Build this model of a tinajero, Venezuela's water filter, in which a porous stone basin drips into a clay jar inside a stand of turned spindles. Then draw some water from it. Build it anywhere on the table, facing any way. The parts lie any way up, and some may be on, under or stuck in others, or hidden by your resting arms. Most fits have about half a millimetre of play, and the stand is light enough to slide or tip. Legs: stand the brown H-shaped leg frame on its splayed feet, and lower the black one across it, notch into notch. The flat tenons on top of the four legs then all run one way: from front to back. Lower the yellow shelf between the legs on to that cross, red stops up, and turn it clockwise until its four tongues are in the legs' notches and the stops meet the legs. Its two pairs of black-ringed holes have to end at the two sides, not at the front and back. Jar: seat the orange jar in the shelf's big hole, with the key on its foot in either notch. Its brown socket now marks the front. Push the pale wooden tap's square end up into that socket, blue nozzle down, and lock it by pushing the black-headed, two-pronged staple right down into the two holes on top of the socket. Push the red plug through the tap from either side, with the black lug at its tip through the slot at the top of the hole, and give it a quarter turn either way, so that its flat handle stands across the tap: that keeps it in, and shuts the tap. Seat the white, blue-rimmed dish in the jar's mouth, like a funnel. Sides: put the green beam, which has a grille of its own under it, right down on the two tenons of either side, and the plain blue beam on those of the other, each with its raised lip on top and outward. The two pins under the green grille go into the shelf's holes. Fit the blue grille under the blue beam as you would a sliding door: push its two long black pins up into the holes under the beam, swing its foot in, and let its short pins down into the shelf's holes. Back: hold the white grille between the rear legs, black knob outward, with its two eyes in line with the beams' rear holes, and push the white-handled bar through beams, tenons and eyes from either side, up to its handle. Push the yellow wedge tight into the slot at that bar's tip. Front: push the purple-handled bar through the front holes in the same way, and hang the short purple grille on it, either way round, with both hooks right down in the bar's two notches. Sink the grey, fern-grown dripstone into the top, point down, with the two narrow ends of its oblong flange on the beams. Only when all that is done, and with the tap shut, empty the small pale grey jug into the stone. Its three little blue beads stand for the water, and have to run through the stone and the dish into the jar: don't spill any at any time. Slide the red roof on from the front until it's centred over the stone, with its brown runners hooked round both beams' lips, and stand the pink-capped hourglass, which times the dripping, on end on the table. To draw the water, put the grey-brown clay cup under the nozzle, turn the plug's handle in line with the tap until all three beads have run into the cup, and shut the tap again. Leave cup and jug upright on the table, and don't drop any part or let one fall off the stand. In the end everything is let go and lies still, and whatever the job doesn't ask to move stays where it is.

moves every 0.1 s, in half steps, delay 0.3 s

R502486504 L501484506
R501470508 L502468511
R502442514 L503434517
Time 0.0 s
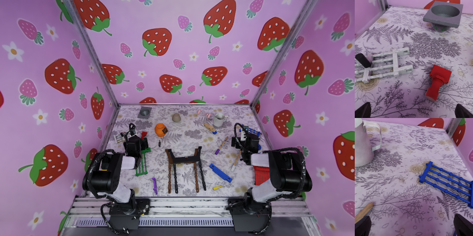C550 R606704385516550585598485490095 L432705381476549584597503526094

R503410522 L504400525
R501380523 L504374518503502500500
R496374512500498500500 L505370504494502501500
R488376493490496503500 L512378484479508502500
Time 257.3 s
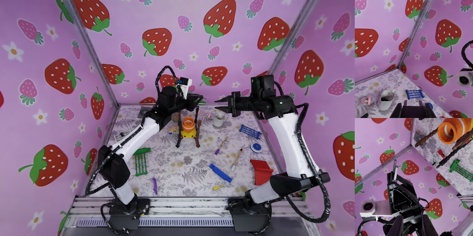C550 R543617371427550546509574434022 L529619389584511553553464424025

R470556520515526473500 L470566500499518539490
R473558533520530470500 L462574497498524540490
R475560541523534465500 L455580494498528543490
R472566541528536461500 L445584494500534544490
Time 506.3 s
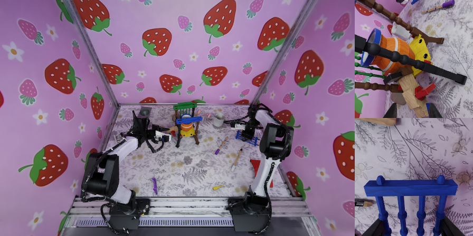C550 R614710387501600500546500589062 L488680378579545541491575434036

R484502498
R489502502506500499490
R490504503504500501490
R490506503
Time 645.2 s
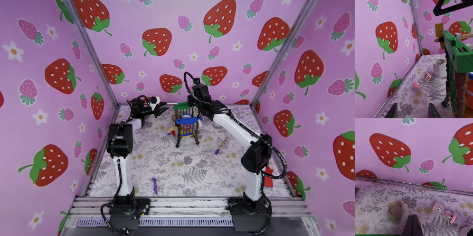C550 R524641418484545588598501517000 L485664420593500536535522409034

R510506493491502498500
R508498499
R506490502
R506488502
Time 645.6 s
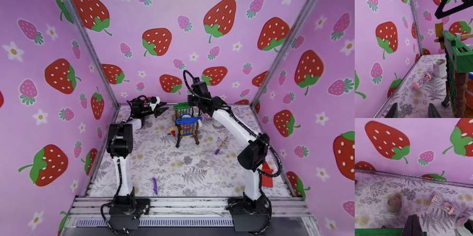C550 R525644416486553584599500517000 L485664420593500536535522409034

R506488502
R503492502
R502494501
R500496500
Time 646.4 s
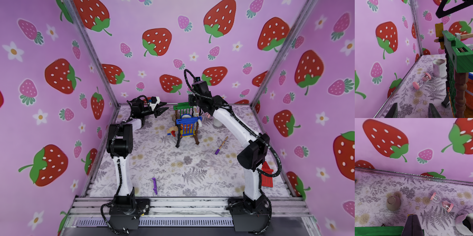C550 R526643417486553583599500516000 L485664420593500536535522409034

R498510499
R498514499
R498514499
R497512498
R497506498
R498506496504498501500
R499510492
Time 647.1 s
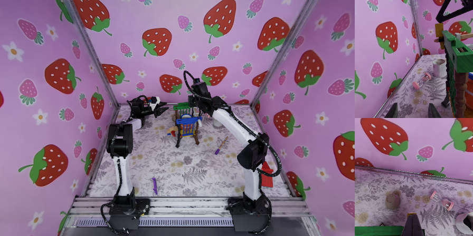C550 R525646417486554583599500516000 L485664420593500536535522409034

R501512488
R502512487
R502512487
R503512485496498495500
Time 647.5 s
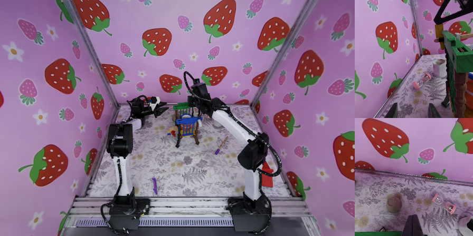C550 R525646418485551585599502516000 L485664420593500536535522409034

R503512485496498495500
R503512485495498494500
R502510487496498495500
R503506490
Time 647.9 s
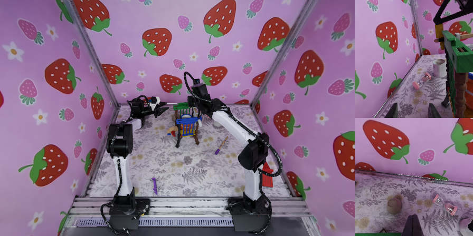C550 R525646418485551585599502516000 L485664420593500536535522409034

R504506491
R504506495
R502506497
R502504497
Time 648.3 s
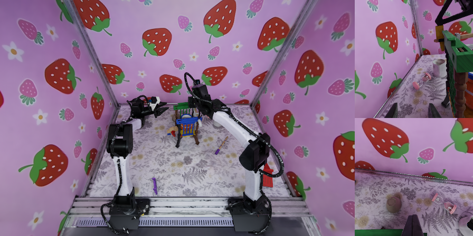C550 R525647417485551585599501516000 L485664420593500536535522409034

R502506497
R502504497
R501504498
R501504498
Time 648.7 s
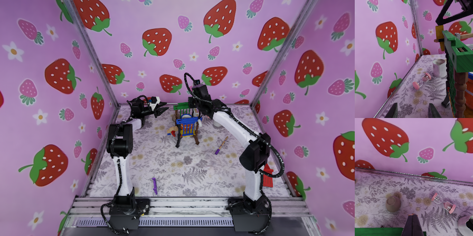C550 R526647417486552584599501517000 L485664420593500536535522409034

R500504500
R500504500
R500504500
R500504500
R500504500
R500486500 L501500496504498501500
R500466500 L500500493510498503500
R507452483 L501500486519496504500
R509438474500502503500 L501498478525496506500
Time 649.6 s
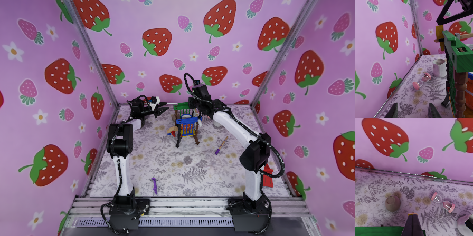C550 R526647416486552584599500516000 L485664420593500536535522409034

R520450455499502504500 L502492474531494508500
R532444439501504508500 L504480471537494507500
R537440433503506512500 L504466471541494508500
R541448431504508515500 L505460469543494509500
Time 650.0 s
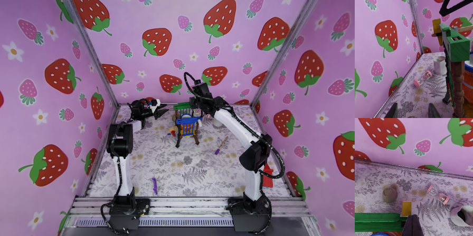C550 R529647411489561579598495517000 L485669418593500537536527411034

R537462436504510515500 L505462469543494509500
R536484437501510513500 L505466469541494508500
R521480461503508512500 L505470476532496507500
R520484465505510514536 L505472476532496507500
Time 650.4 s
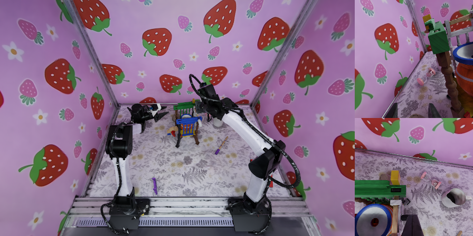C550 R537645398492565575599496515000 L485669414592498540537542417034

R523488462504512515536 L505470474532494507500
R530500450502514514523 L504470468534494508500
R519484467507510515500 L505470474530496507500
R518488469507512515500 L505468474531494505500
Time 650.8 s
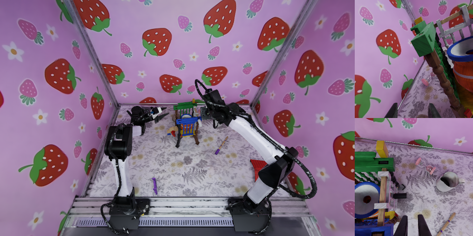C550 R543649389495571570599496512035 L485669412591496541537553424034

R519496467507514515500 L503472472532494507500
R526514457502516514500 L505474466534494508500
R516500472505514514500 L505472474528496506500
R515500476507514515500 L502470477528494506500
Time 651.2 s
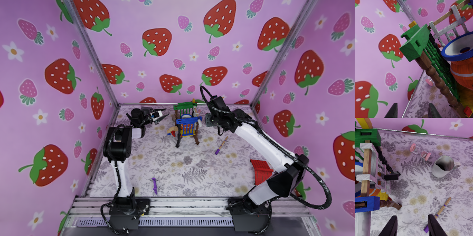C550 R549654380498575567600496507035 L485668408590495543537562431034

R516508475507516515500 L502472477526494505500
R523524462503518512500 L502474474526494505500
R513506479508516513500 L504476478522496504500
R510508483508518513500 L504474481520496503500
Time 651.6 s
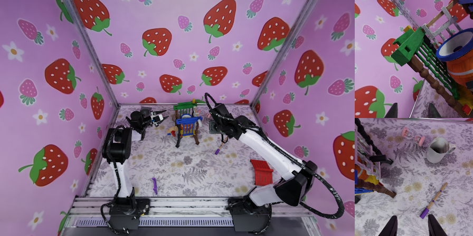C550 R555661371502579562600496502035 L485668405589493544536571439034

R513516482509520512500 L503474482518496503500
R520532470504524511500 L501476481518496503500
R512516484509520512500 L502476484515498503500
R511516488509522512500 L502478487512498501500
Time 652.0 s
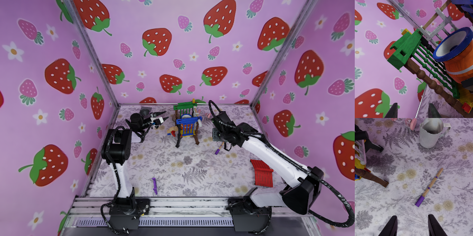C550 R559668364506582557600495495035 L485667403589492545535576445034

R512524487510526510500 L503480490507498500500
R518538479508528509500 L503482490506500499500
R510524490510524510500 L503482490
R509526494514528508500 L504480491
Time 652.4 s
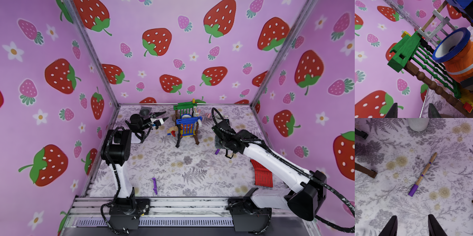C550 R564676357512584553599494487035 L485667402589491546535578448034

R507532498517534507500 L503482492
R512546491516538505500 L504488495
R506552502522546504500
R498556513529552501500 L500504500
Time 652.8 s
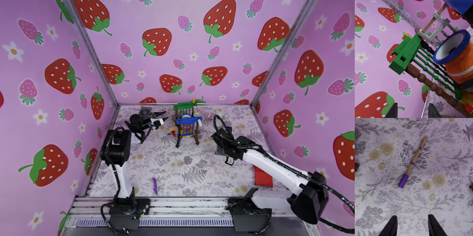C550 R568685350520585548597490477035 L485664401589490545535579450034

R477562535538552503500 L499504502
R466558550545550503500
R465532554544540508500
R464522556543530512500
